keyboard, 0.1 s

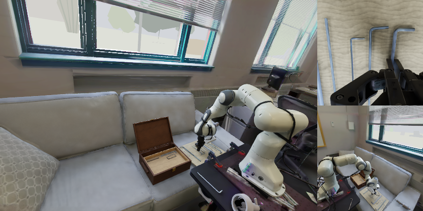R 540 957 1143, 2 99 -10, -82 -4 -58, 4. Camera 991, 7 43 90, 99 -16 0

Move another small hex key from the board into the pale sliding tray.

> a5 r18 s2 q1 x4
